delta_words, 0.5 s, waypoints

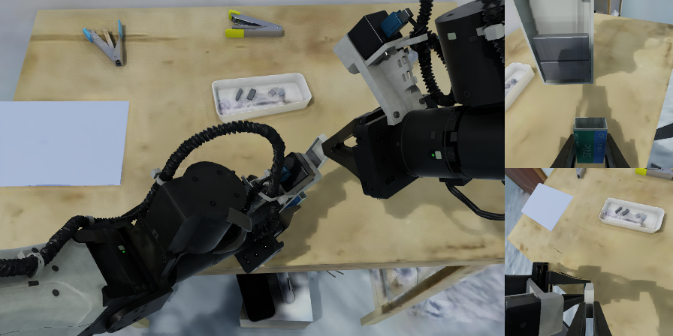R 89 373 217, -58 72 39, 77 31 57, 7. L 44 483 199, 68 52 52, 55 11 -83, 26. Camera 555, 1 89 45, 100 -1 0

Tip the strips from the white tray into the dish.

R left 1 down 2 away 4 tipaway 0 close 4 L left 2 up 7 away 6 tipaway 1 ccw 1 tipright 1 close 1
